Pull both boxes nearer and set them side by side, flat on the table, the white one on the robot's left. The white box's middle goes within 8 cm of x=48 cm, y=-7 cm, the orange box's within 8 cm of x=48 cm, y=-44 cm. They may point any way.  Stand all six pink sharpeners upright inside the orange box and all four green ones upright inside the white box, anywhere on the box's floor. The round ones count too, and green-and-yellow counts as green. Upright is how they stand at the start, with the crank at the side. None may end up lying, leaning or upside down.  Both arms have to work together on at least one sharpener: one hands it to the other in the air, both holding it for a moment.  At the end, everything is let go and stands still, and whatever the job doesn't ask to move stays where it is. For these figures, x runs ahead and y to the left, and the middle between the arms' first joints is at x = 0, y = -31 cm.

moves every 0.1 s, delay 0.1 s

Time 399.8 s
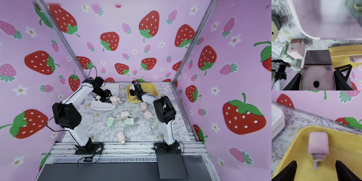C550 R492671396467555577592499540068 L442658352549587500500500600055

hold
hold
hold
R492496489498490499516
R484494477495480498516
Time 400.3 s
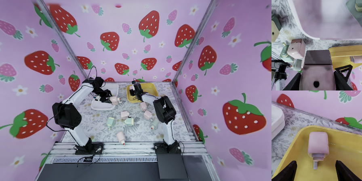C550 R492671396467555577592499540072 L442658352549587500500501600055

R473476454495464498508
R465454435497452500500
R461437423501444503500
R461435417503441504500
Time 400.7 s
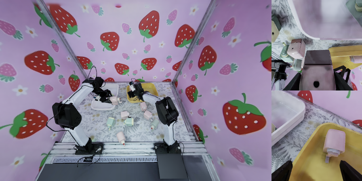C550 R485666386447558561576501565084 L442658352549587500500500600055

R463451415502441503500
R466464414500441502500
R469483421498447501500
R470494426498451501500
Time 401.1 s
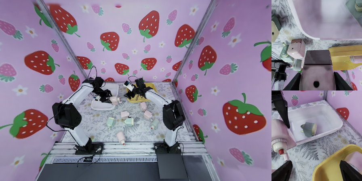C550 R475648368421554529534500594084 L442658352549587500500500600055

R476505447498466500500
R484516467496480498500
R493518479495489497500
R497511486496493498500
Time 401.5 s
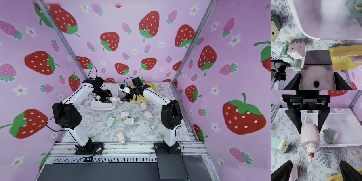C550 R468646356416553506506498600084 L442658352549587500500500600055

R497505488497494500500
R497503488497495501500
R497504488497495501500
R497504488497495500500
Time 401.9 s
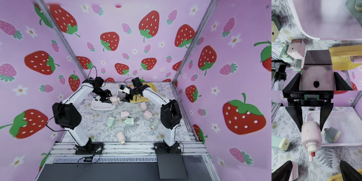C550 R468647355416554504504499600084 L442658352549587500500500600055

R498504489497496500500
R498505492498497500500
R499504495
R500504498
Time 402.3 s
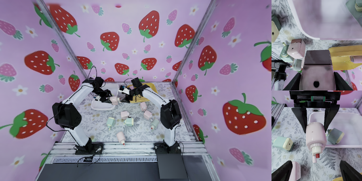C550 R467647353416554500500500600084 L442658352549587500500500600055

R501504499
R501505499
R501505500
R501503500
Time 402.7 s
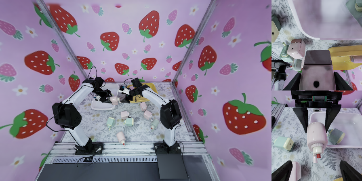C550 R467648353416554500500500600084 L442658352549587500500500600055

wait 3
R495508504
R490515508502501501500
R475521511503503501500
R462521514503505501500
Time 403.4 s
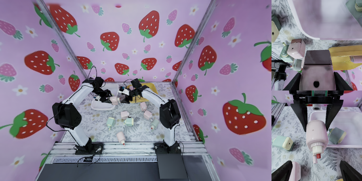C550 R465651353416554499499501600084 L442658352549587500500500600055

R454521511503505501500
R452519509503504501500
R462510510504504502500
R472501511504503502500
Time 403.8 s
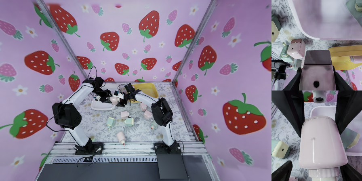C550 R452664351417556497498503600084 L442658352549587500500500600055

R485492512504503503500
R492488513504503503500
R495487511504503502460
R495488511504503502460
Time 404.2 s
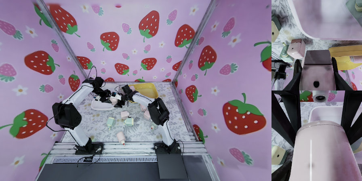C550 R448666351417556497498503600075 L442658352549587499500501600055

R496488510503503502460
R495488508503502502460 L500500504
R495488508503502502460 L499500504
R495488507503502502460 L500500503
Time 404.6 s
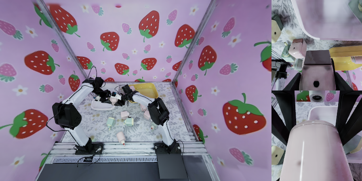C550 R448666352417556498499502600056 L442658351549587498500502600056

R497488504502501502490 L500500502
R498488500500500503490
R498488500
R498489500
R498489500
R498489500
R498489500
R498488500
R498489500
R498489500
R498489500
R498490500 L500500500499500500525
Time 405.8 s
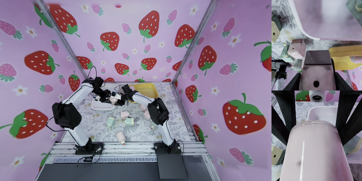C550 R448666353417556498499501600056 L442658352549587499500501600056

R498489500 L500500500499500500525
R498490500 L498499494497501500523
R500494498504497501490 L494498487494503501500
R512496497505496501490 L485484485493504500500
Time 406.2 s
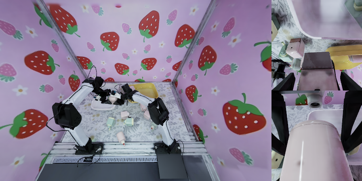C550 R447664353416554498501504600056 L442658353549587500499500600080

R522494496505496501490 L478470484493504499500
R545489512504508499490 L477468490496504499500
R565487530503520497490 L479474493497503498500
R575483556503537497490 L489489493496504498500
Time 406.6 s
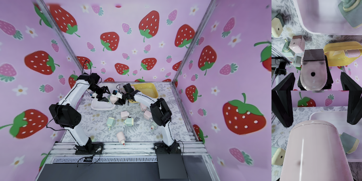C550 R452660353415552500503504600056 L437647353549587502498498600080

R576482574503550497490 L495500494496504498500
R572493577503556497490 L498505493495504498500
R571504576501558497490 L498505493496503498500
R572517573499558496490 L498505493496503498500
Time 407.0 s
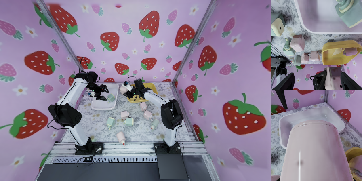C550 R474650373423551538546503589056 L436645354549587502498498600080

R575522575498559495490 L498504494497503498500
R579522574499559494490 L498504494497503498500
R580524573498559493490 L498504494497503498500
R572530569500554493490 L498504494497503498500
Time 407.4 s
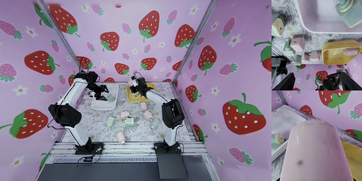C550 R492652392452553570584506553056 L435645354549587502498499600080

R566535563500550493490 L499504495497503499500
R547538545499534492490 L500504497498502500500
R531538529498521492490 L501504499499500502500
R522530514498511492490
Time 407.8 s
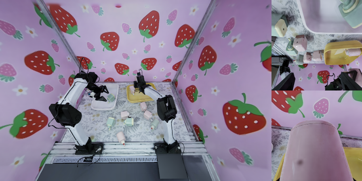C550 R504657410482553583598507517056 L435646353550586499501501600080

R518521508499508492490
R517515506500506492490
R516514506500506491490
R516515506500505491490
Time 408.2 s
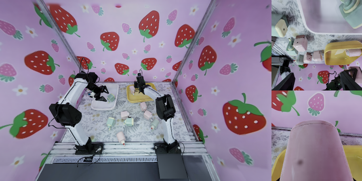C550 R505660411485554583599507513056 L435646352550586498501501600080

R516515506500505491490
R513514505499504492490
R511511504500503494490 L500498501
R508505503500502496490 L500498500
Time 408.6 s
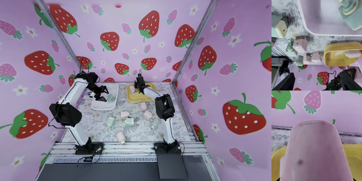C550 R507663412490555583599502511056 L435647353549587499500502600080

R504499501 L500497500
R501498500 L500497499
R499498500 L500497499
R498498500 L500497499
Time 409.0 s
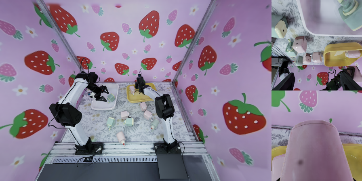C550 R509664412493555583600499509056 L435647353549587499500502600080

R498498500 L500497499
R498498500 L500497499
R498498500 L500497499
R498498500 L500498499
L500498499
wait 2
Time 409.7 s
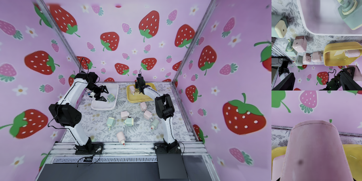C550 R509663412493555584600499509056 L435646353549587500500501600080

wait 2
R496508503503500502490
R494516507506500503490
R494544507506501503490
R497576503
